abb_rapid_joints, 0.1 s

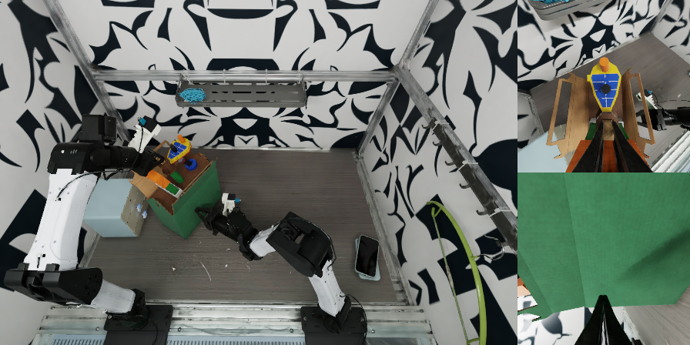R joints 53 119 53 65 -7 89, 308 144 159, 49 87 -3, -1 -3 -100, 0. L joints -2 87 108 -70 23 22, 366 233 367, 60 -40 -70, -54 -84 2, 14. Camera -114 -63 914, 62 0 -78, 1 -100 1
T_ROB_R: MoveAbsJ [53.2,119.0,52.9,64.6,-7.1,89.4], vmax, fine, tool0;
T_ROB_R: g_MoveTo 0.0;
T_ROB_L: MoveAbsJ [-1.9,86.8,108.0,-69.7,22.8,22.5], vmax, fine, tool0;
T_ROB_L: g_MoveTo 14.0;

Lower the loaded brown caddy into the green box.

T_ROB_L: MoveAbsJ [-3.7,89.8,111.6,-73.6,18.6,22.0], vmax, fine, tool0;
T_ROB_L: g_MoveTo 0.0;
